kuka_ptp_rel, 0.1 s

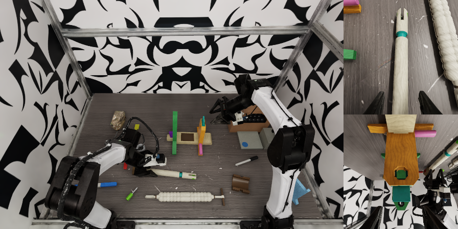R joints 9 119 115 -75 -44 105, 411 -121 204, 2 71 -71, -100 3 1, 55. L joints -14 88 44 -33 37 76, 232 134 56, -2 -63 -78, -100 8 -4, 47. Camera -126 59 882, 63 0 -78, 0 -100 0

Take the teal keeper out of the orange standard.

R: GRIP(54.5)
L: PTP_REL {A1 -0.08, A2 -0.06, A3 -0.04, A4 0.13, A5 -0.04, A6 -0.15}
L: GRIP(48.0)
